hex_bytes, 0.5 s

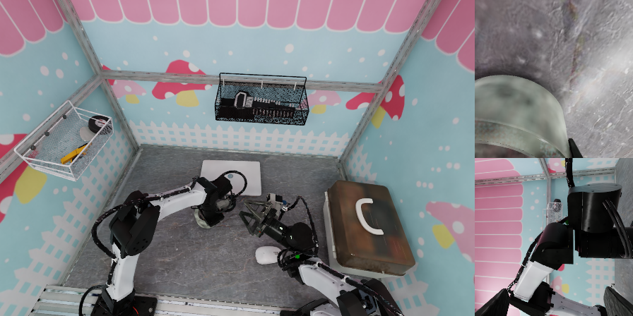R 32 619 338, -83 -16 54, -16 99 5, 84. L -93 837 398, 2 100 1, 58 0 -82, 18. Camera 874, 1 74 67, 100 -1 0

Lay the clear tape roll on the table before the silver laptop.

80080080080080080025B81A8047EF80281B7F96D1
